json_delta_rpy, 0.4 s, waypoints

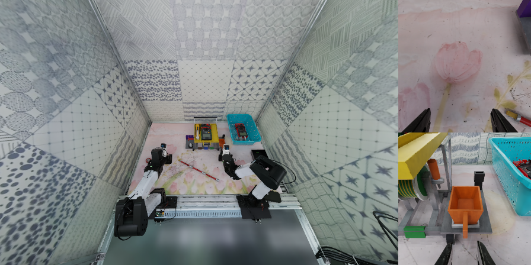R 349 -145 84, 95 1 -31, 1 -100 0, 25. L 303 307 99, 75 -3 -67, -6 -100 -2, 66. Camera -113 57 887, 63 -1 -77, -1 -100 0

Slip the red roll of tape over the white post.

{"right": {"rotation": {"roll": -0.1, "pitch": 0.0, "yaw": -0.1}, "grip": 0.28}, "left": {"position": {"x": -77.4, "y": 152.4, "z": -10.7}, "rotation": {"roll": -0.6, "pitch": 1.0, "yaw": 2.9}, "grip": 0.71}}
